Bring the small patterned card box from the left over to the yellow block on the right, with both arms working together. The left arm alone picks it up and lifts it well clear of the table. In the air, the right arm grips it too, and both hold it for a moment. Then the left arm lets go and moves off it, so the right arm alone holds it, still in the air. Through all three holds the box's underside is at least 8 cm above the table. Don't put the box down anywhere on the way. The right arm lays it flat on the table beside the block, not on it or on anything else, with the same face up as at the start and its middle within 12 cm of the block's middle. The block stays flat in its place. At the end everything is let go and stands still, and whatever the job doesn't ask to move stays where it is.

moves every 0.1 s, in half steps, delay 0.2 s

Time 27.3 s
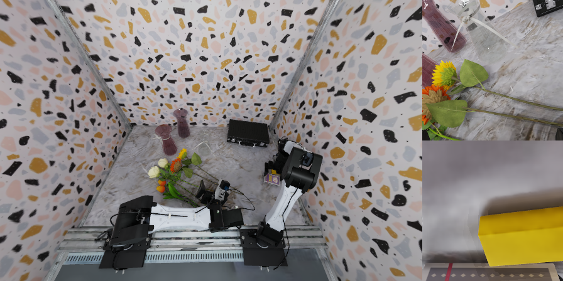C550 R595695343492597476595500468088 L499660319493529595591542494098

R495508483491500502500
R495508483491500502514
R497508484491502502511
R498506489494500502508
hold
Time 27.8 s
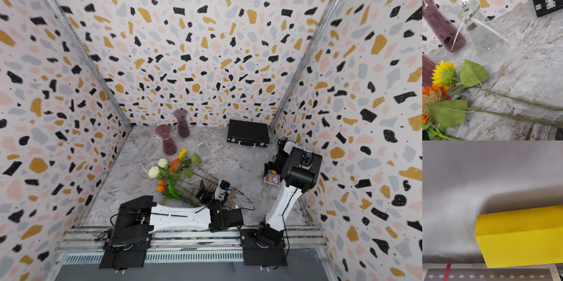C550 R595696341491596473595500468094 L499660319493529595591542494098

R499502508
R499502508
R501492510
R501480510
R501450513
R503420519506500498500
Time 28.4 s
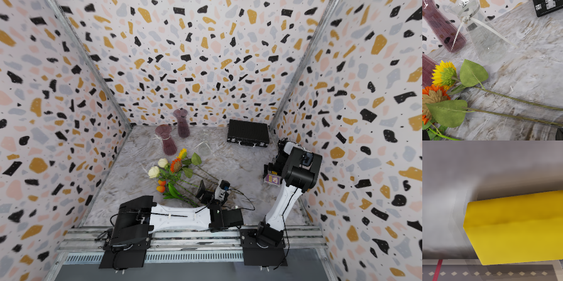C550 R595696339490595470595500468098 L499660319493529595591542494098

R507392526510500496500
R508374527512500495500
R503394519510500496500
R501418513510500496500
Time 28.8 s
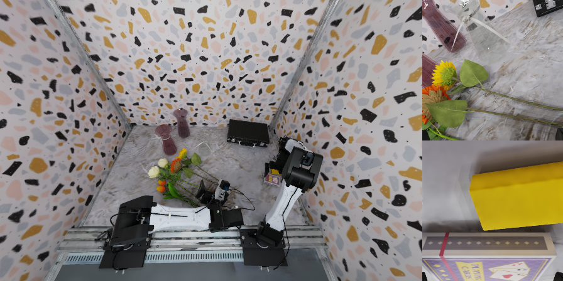C550 R595689339489594467595500468098 L499660319493529595591542494098

R498442510510500496500
R501452513513500497500
R503456519516500494500
R504456523517500493500
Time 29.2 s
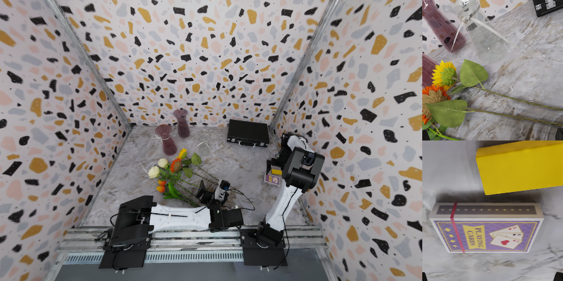C550 R595683339488593465595500468098 L499660319493529595591542494098

R504460523516500494500
R503472519512500495500
R499488508506500498500
R497502500
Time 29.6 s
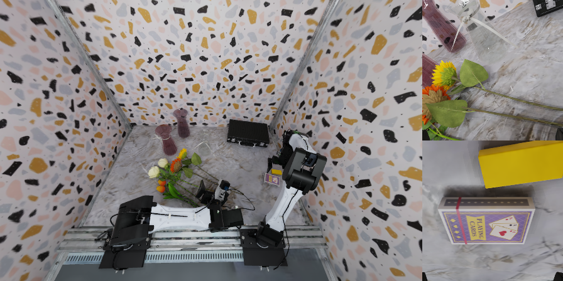C550 R596678341491595471595499468098 L499660319493529595591542494098

R497506500
R499506498
R499506498
R499506498
R499506498
hold
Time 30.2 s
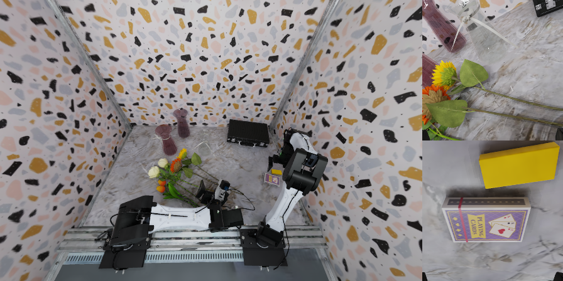C550 R596677341491596472595499468098 L499660319493529595591542494098

hold
hold
hold
hold
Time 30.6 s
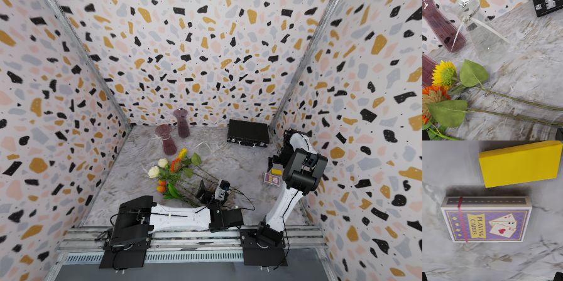C550 R596678341491595472595499468098 L499660319493529595591542494098

hold
hold
hold
hold
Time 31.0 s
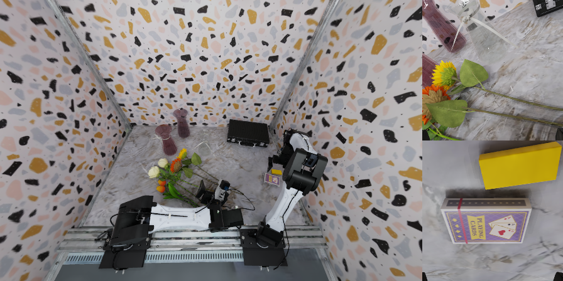C550 R596678341491596472595499468098 L499660319493529595591542494098

done
